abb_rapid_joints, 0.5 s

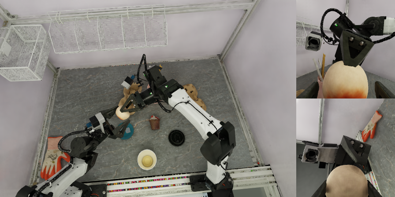R joints 31 115 107 -45 -74 22, 304 70 288, -36 91 -21, 32 -9 -94, 51. L joints -23 74 20 72 31 -16, 287 83 277, 55 -80 25, -83 -54 13, 80. Camera 54 -17 895, 43 -2 -90, -9 -100 -2
T_ROB_R: MoveAbsJ [31.4,114.6,106.6,-45.4,-73.8,21.8], vmax, fine, tool0;
T_ROB_R: g_MoveTo 51.3;
T_ROB_L: MoveAbsJ [-23.4,74.0,20.0,71.8,30.6,-16.5], vmax, fine, tool0;
T_ROB_L: g_MoveTo 79.9;

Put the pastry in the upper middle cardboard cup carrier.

T_ROB_R: MoveAbsJ [31.4,114.6,106.6,-45.5,-73.8,21.8], vmax, fine, tool0;
T_ROB_R: g_MoveTo 50.6;
T_ROB_L: MoveAbsJ [-23.4,74.0,21.6,70.1,30.6,-16.5], vmax, fine, tool0;
T_ROB_L: g_MoveTo 50.5;
